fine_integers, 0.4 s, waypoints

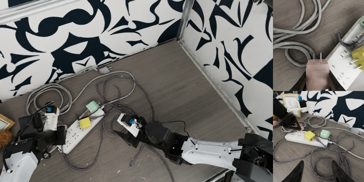R 378 -37 119, 75 57 -33, 60 -80 0, 56. L 488 195 54, 43 -21 -88, -43 -90 1, 39. Camera 164 -9 776, 43 -20 -88, -45 -89 -1
37756,-3695,11855,-21769,-7324,-15491,5641,48820,19458,5417,28658,-6460,7210,3856

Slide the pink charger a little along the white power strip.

37756,-3689,11865,-21789,-7321,-15482,5710,48638,18584,7794,28496,-6835,7067,0
